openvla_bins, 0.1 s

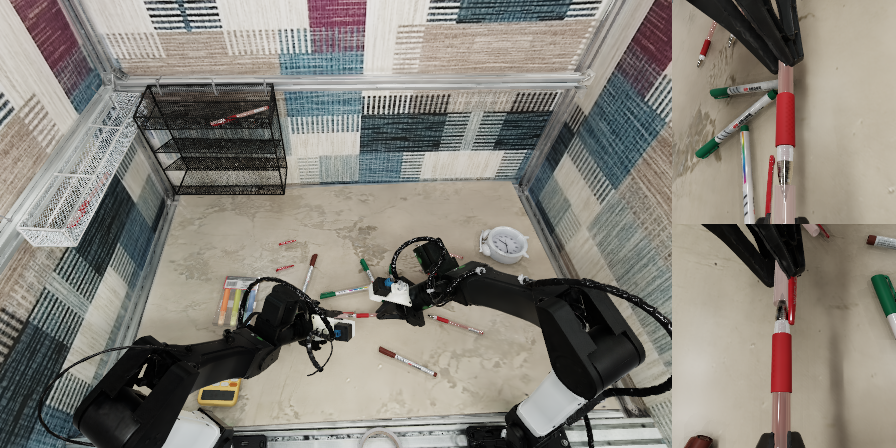R 108 208 863, -74 46 49, -4 -76 65, 8. L 0 214 856, 73 -2 68, 2 100 1, 12. Camera 880, -1 -63 -78

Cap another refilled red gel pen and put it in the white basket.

127 128 128 128 128 128 0 128 128 128 128 128 128 0
